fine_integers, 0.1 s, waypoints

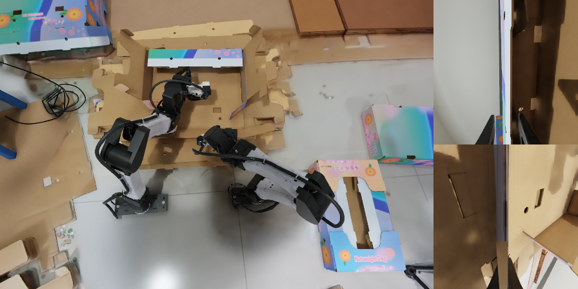R 231 -131 131, 71 -10 -70, 70 -5 71, 3. L 481 9 206, 94 -32 -11, -12 0 -99, 24. Camera -151 -29 1017, 36 -6 -93, -8 -100 3
23060,-13081,13081,18061,16532,6572,308,48142,919,20580,-11394,15313,-14055,2405

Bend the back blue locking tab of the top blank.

23037,-13046,13053,18030,16572,6562,0,47503,1384,19769,-11541,15341,-13903,2548
